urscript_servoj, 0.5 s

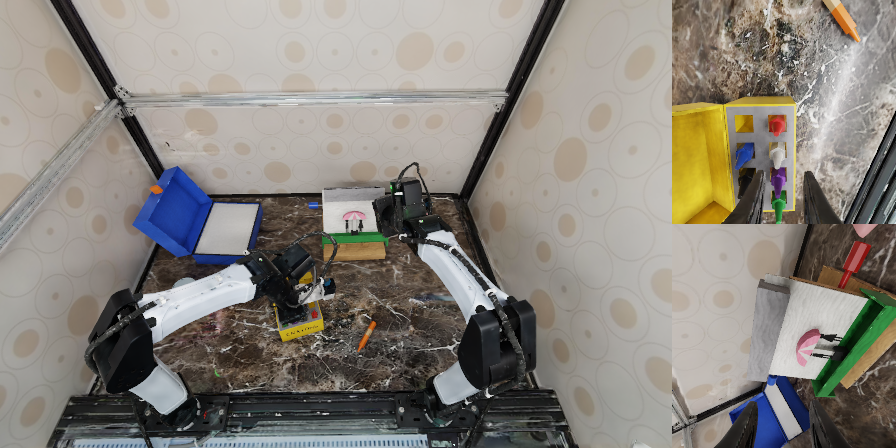R joints 15 88 77 -25 -2 85, 443 -180 265, 77 25 -59, -54 -24 -81, 38. L joints -49 95 72 -54 9 25, 209 29 127, 4 -28 -96, -97 -26 3, 27. Camera -127 -55 897, 64 -1 -77, -1 -100 0
servoj([0.2689, 1.5433, 1.3445, -0.4319, -0.0331, 1.4770]) # right
rq_move(152) # right
servoj([-0.8474, 1.6513, 1.2531, -0.9378, 0.1534, 0.4372]) # left
rq_move(181) # left

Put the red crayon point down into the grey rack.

servoj([-0.8492, 1.6374, 1.2657, -0.8860, 0.1447, 0.4260]) # left
rq_move(184) # left
